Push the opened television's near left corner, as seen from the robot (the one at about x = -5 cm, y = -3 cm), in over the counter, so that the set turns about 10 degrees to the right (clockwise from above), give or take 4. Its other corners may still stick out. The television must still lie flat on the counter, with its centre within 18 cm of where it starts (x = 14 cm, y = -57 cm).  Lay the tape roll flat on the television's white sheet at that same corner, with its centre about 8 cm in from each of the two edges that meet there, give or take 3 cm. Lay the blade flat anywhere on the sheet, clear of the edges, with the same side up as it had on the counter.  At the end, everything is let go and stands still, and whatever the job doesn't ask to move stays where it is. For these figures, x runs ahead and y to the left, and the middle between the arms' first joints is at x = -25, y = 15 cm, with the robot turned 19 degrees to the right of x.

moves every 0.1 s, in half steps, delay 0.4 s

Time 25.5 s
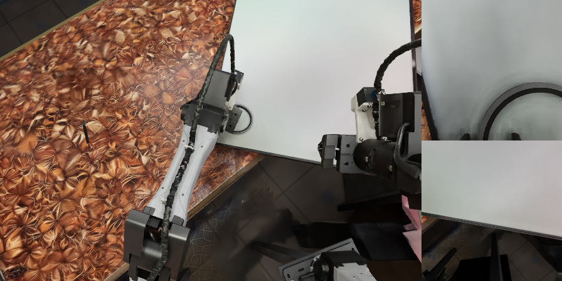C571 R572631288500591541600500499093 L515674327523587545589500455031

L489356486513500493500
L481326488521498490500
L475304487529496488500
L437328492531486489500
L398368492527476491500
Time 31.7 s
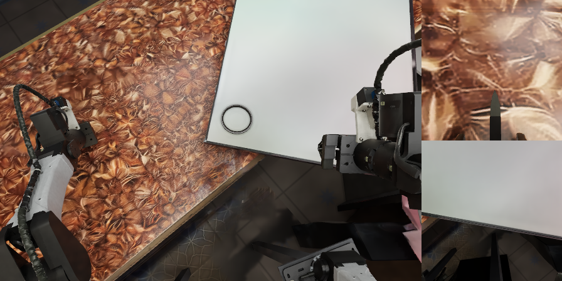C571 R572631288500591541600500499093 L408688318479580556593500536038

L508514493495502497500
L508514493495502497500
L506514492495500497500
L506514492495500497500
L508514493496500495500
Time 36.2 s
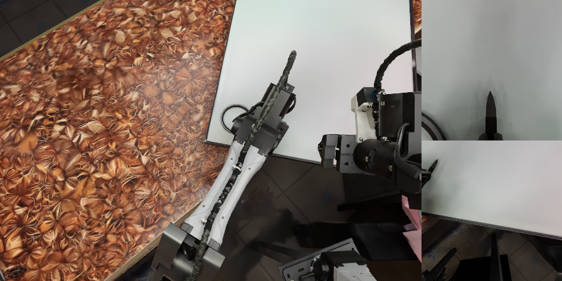C571 R572631288500591541600500499093 L544671316528585544585500447007

L498488517510494494500
L496492512506494497500
L494498508504494497500
L494498508504494497500
L492498507503494499500
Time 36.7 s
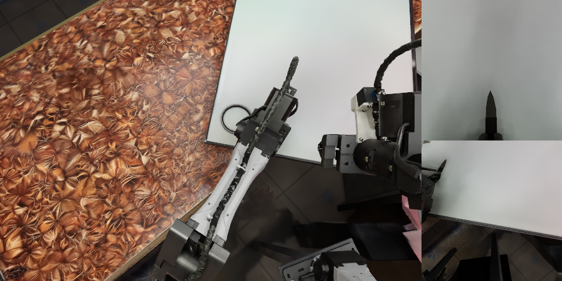C571 R572631288500591541600500499093 L546674318529583547585500447007

L491498504
L492498503
L491498504
L489498503
L490498502
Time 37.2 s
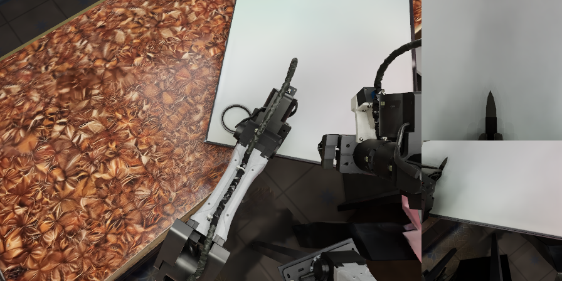C571 R572631288500591541600500499093 L547674319530582549585500447007

L492498503
L492498503
L492498503
L493498501500498500524
L493498501500498500524
L493498501499498502514
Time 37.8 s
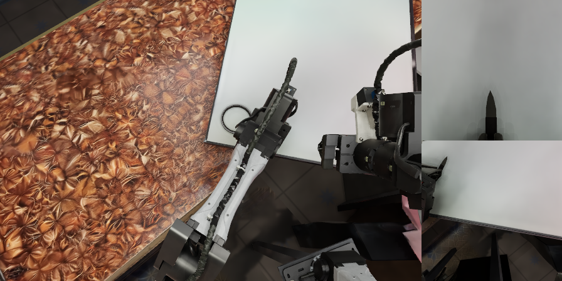C571 R572631288500591541600500499093 L547674319530582549585500448007

L491498500
L490498502
L491498500
L491468500502498501500
L491440500504498497500
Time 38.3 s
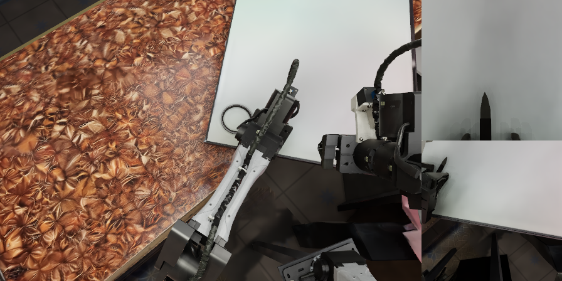C571 R572631288500591541600500499093 L548674318531581550585500448030

L490402497507498495500
L491366495513500493500
L489336487517502489500
L490308484523502485500
L482306477524504483509
L471326469522504484509
L456370464514504489525
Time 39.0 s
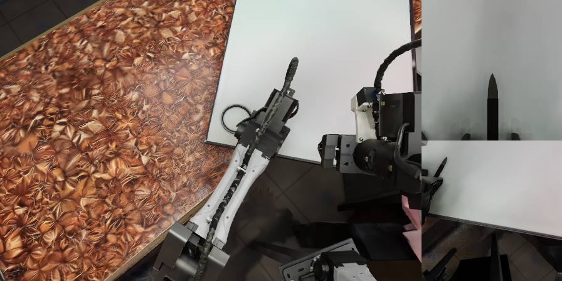C571 R572631288500591541600500499093 L544672315526585546586501450030

L450400463511504492520
L444416460510506494530
L443418457510508494520
L450412461512510490526
L458408464513510489516
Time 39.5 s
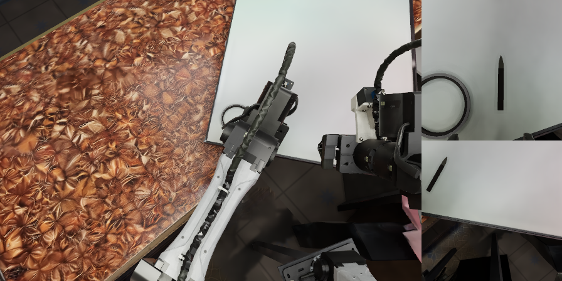C571 R572631288500591541600500499093 L536651308526583549587501452053

L481416481515510488509
L502430492515510488500
L517440502517512489500
L521446504517510489500
L521444507517510489500
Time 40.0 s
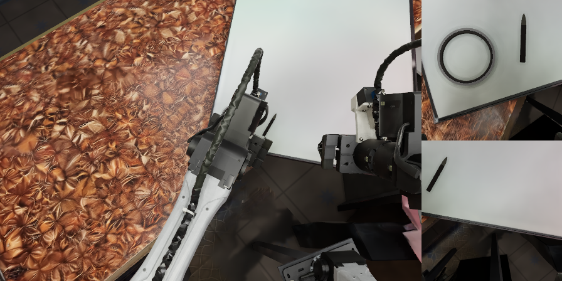C571 R572631288500591541600500499093 L521647299522587545588501453093

L520442508518510487500
L520440508518508487500
L517448511516506490500
L512468511513504493500
L509488509506502497500
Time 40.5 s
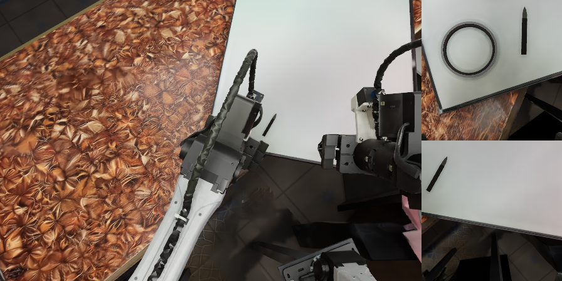C571 R572631288500591541600500499093 L520645297523587544588501452093

L505498507
L503502504
hold
hold
hold
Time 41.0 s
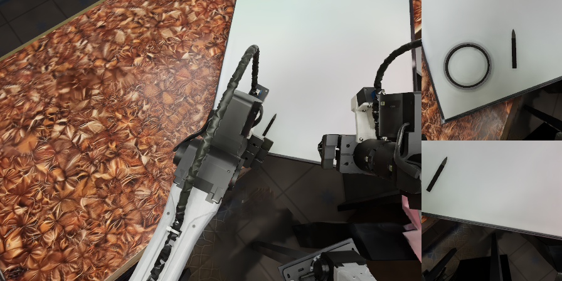C571 R572631288500591541600500499093 L522638299529582550586500449093

hold
L499504502
L499504502
L499504502
L500506500
L500506500
L498508499
L498508499
L498508499
L498508499
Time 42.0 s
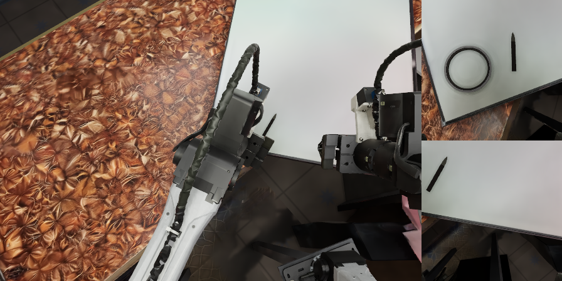C571 R572631288500591541600500499093 L522637299530581550586500449093

L498508499
L498508499
L498508499
L498506499
L499504497
L499504497
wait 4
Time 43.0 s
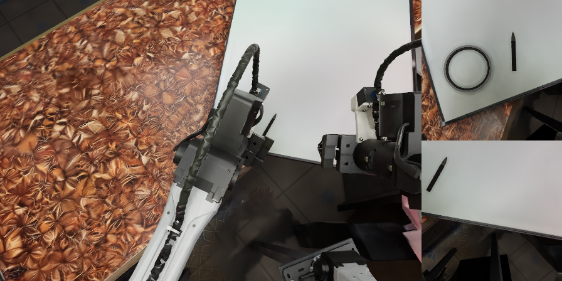C571 R572631288500591541600500499093 L522638299530581550586500449093

done
